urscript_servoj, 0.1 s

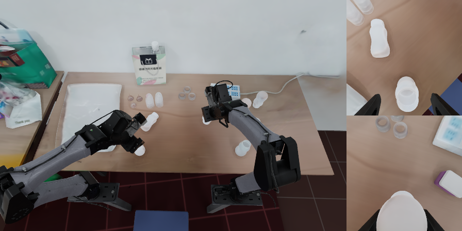R joints 16 84 59 -35 0 0, 343 -203 126, 46 15 -88, 29 -96 -1, 52. L joints -42 62 46 -42 2 1, 204 123 145, 38 -37 -85, -69 -72 0, 70. Camera -134 -46 914, 51 1 -86, 2 -100 -1
servoj([0.2845, 1.4664, 1.0211, -0.6053, 0.0003, -0.0042]) # right
rq_move(110) # right
servoj([-0.7401, 1.0765, 0.7975, -0.7270, 0.0308, 0.0174]) # left
rq_move(60) # left

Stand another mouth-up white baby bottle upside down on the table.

servoj([0.2870, 1.4669, 1.0121, -0.5944, 0.0042, -0.0094]) # right
rq_move(123) # right
servoj([-0.7411, 1.0743, 0.7863, -0.7627, 0.0198, 0.0134]) # left
rq_move(64) # left
